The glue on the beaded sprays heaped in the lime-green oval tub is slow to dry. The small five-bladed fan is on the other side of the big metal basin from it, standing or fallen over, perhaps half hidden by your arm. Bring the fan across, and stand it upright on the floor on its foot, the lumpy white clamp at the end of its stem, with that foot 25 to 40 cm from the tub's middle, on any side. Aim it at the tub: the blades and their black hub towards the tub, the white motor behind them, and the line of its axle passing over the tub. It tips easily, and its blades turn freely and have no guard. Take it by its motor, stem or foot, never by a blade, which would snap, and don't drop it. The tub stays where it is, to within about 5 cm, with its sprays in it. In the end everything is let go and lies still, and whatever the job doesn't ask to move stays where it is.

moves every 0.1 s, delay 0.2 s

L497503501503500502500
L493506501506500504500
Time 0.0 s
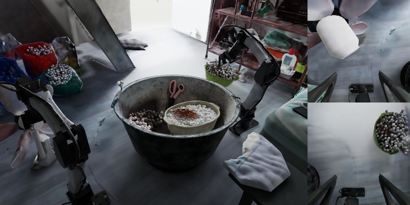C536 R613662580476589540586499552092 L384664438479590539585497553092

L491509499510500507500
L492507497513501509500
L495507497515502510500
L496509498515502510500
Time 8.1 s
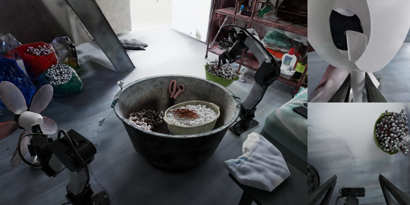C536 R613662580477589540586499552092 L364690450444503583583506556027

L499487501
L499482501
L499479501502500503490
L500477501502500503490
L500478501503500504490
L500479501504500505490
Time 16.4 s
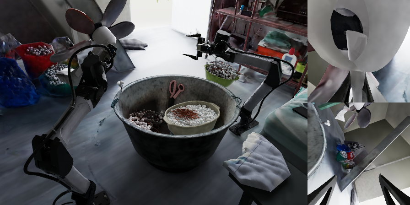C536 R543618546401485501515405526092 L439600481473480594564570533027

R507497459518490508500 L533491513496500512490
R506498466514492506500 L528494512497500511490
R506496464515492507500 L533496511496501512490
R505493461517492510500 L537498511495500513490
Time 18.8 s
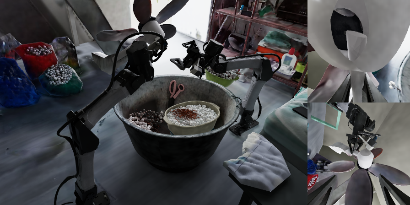C536 R526604491417461461550417476092 L484592481478487597542588521027

R497483496500503505500 L524520508494502509490
R497484496500503505500 L524520508494502509490
R498483496500503505500 L524520509494502508490
R498482496500503505500 L524520508495502508490
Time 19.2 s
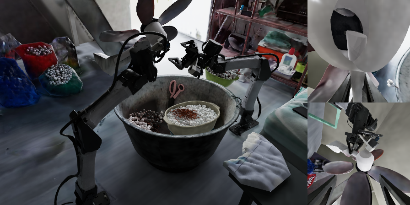C536 R524603489417460461551418474092 L486594480478489597540590519027

R500483498500503505500 L521518509496502507490
R501485500499502505500 L519517509496502507490
R502486501499502504500 L517516509496502506490
R502486501499502504500 L516516509496502506490
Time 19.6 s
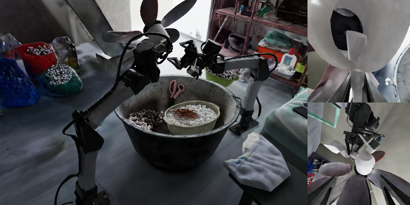C536 R523602487417459462552419473092 L488595480478490597539590518027

R502487501499502503500 L516516508497502506490
R502487501499502503500 L516516509497502506490
R502487501499502503500 L517517509496503507490
R502487501500501503500 L517518509496503507490
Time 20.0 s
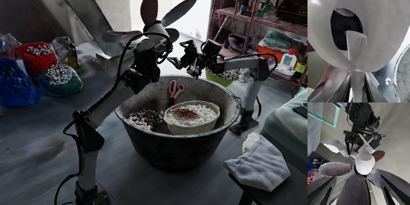C536 R523602487417459462553419473092 L488594480477490597540590519027

R503487500500501503500 L518518509496503507490
R503487500500501503500 L517517509496503507490
R502488500500501503500 L517517509496503507490
R502487500499501503500 L517517509497503506490
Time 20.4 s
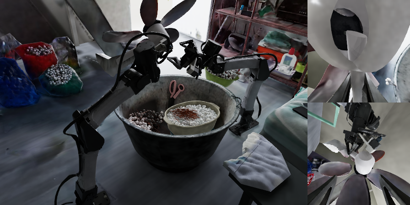C536 R523602487417459462553419473092 L488594480477491597539590518027

R502487500499501503500 L517516509497503506490
R502488500499501503500 L517517509496503507490
R503488500500501503500 L518518509496503507490
R500500500500500500500 L500500500500500500490
L500500500
hold
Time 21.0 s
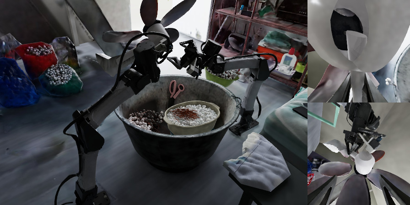C536 R523602487417458462553419473092 L488594480477490597539590518027

L503503501
L505503502499502503490
L505503502499502503490
L506503502499503503490
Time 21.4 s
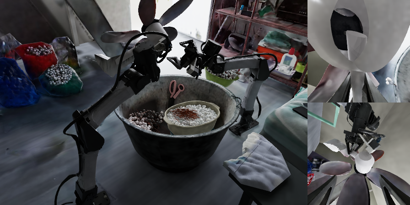C536 R523602487417458462553419473092 L487594479475490596540589520027

L506503502499503503490
R500497500 L508507501498504503490
R500495500500500501500 L510510501498505503490
R500493499 L512513500497506503490
R500491499500501502500 L513516500497506504490
R500489499 L514518500496507505490
R500487499500501503500 L515519502496507506490
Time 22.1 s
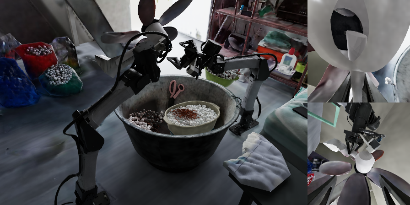C536 R522602487417459462552419473092 L487594479475491596542589519027

R501485499499501504500 L516519502496507506490
R502484499499501504500 L516520502496508506490
R502485500499501504500 L516518502496508506490
R503485501499502504500 L514515502497507505490
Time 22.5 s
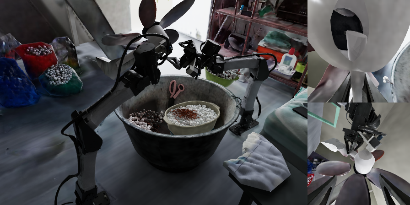C536 R522602487417459462552419473092 L488597478477492597541589517027

R503486501499502504500 L512512502498506505490
R503486501499502504500 L511512502498505505490
R503486501500501504500 L510511502497505505490
R503486501500501504500 L509511501497505505490
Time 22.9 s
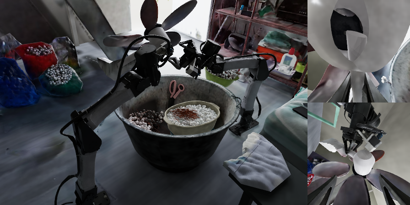C536 R522602487417459462552419473092 L489598479479492597541590516027

R503486501500501504500 L509510501498505505490
R503487501499501503500 L509508501498505504490
R503487501499501503500 L509509501498505504490
R503487501500501503500 L509509502498504505490
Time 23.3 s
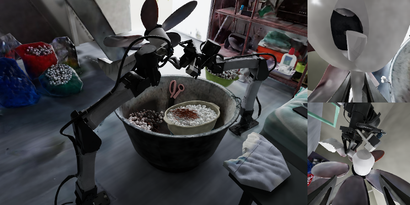C536 R522601487417459462552419473092 L489598479479493597541590516027

R503487501500501504500 L509509501498505505490
R503487501500501504500 L509509501498505505490
R502487501500501503500 L510509502498505505490
R503487501499501503500 L509510502498504505490
R503487501499501503500 L510510502498504505490
R503488501500501503500 L510510502498504505490
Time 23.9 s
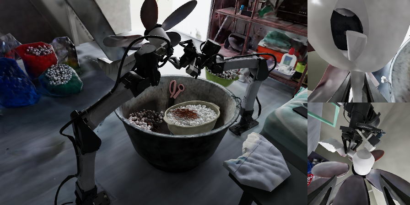C536 R522601487417458462553419473092 L489598478479493597542590516027

R502488501500501503500 L510511502497504505490
R503488501500501503500 L510511502497504505490
R503488501500501503500 L510511502497504505490
R502488501500501503500 L509510502498504505490
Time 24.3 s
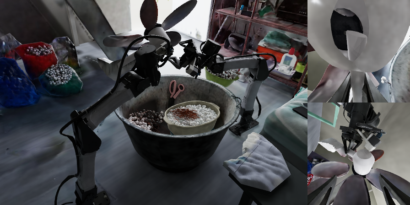C536 R522601487417458462553419473092 L489598478479493598541590516027

R502488501500501503500 L509510502498504505490
R503488501499501503500 L509510502498504505490
R503489501499501503500 L509511502497504505490
R502489501500501503500 L509511502497504505490
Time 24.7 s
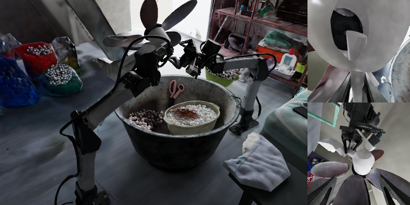C536 R522601487417458462553419473092 L489598478479492598542589516027

R502489501500501503500 L509510502497504505490
R502489501500501503500 L509509502498504505490
R502489501500501503500 L509509502498504505490
R502489501500501503500 L509509502498504505490
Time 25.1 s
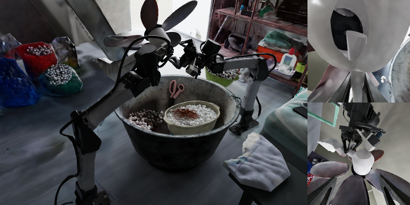C536 R522601487417458462553419473092 L489598478479493598541590515027

R503490501 L509509502498504505490
R502493501 L509509502498504505490
R501497501 L509509502498504505490
R500498500 L509510502498504505490
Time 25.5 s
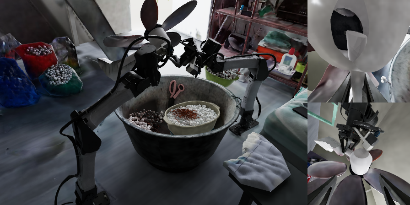C536 R522599487418457463554421473092 L489598478479493598542590516027

R500498500 L509510502498504505490
R500498501 L509509502498504505490
R500498501 L507507501498504504490
R500498500 L507507501498503504490
